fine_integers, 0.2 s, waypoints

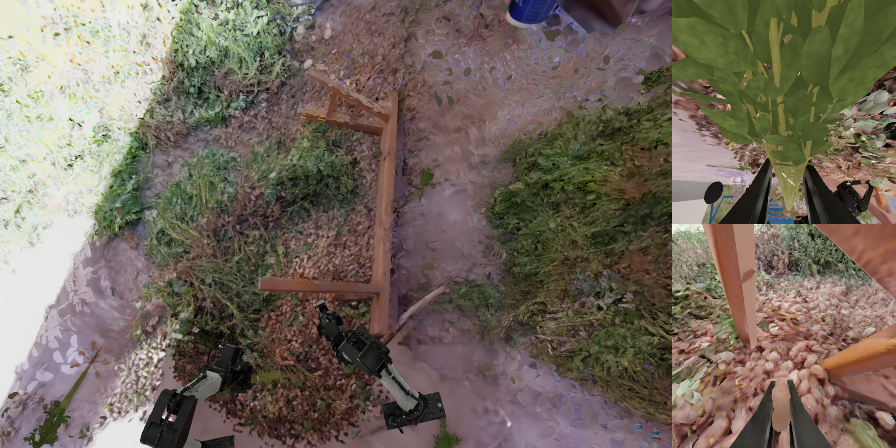R 414 -107 75, 87 23 -45, 27 -96 3, 12. L 206 186 78, -8 -41 -91, 99 -15 -2, 31. Camera 70 -101 1520, 44 -8 -89, -18 -98 0
41433,-10719,7538,-25516,-3774,-15845,1225,20589,18586,7823,21412,18492,-4888,3091

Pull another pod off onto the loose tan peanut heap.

41939,-9602,6730,-24802,-4003,-15867,1046,20619,18573,7827,21426,18618,-4905,21
